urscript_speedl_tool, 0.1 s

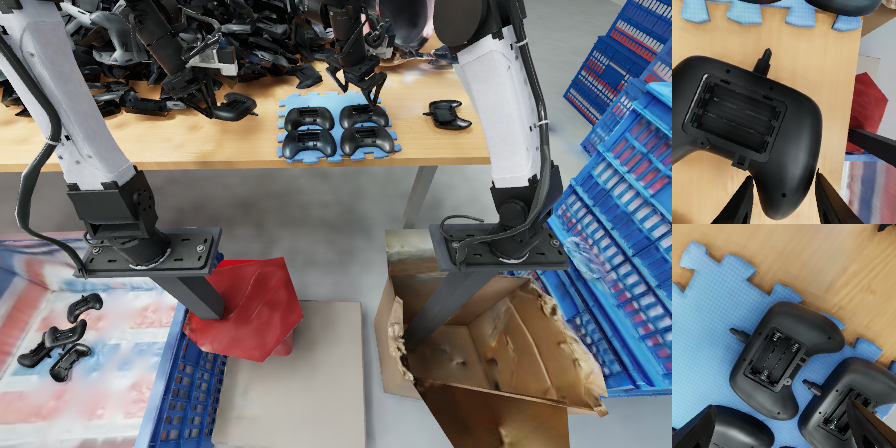R 56 342 634, 23 96 15, 64 -3 -76, 91. L -279 342 572, 35 93 -6, 11 -11 -99, 42. Camera 418, 1 81 59, 100 -1 0

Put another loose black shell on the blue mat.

speedl(in_tool([0.115, 0.205, 0.009, 0.14, -0.21, -1.06]), a=5) # right
rq_move(0) # right
speedl(in_tool([0.199, -0.034, 0.010, 0.33, -0.38, -0.96]), a=5) # left
rq_move(155) # left
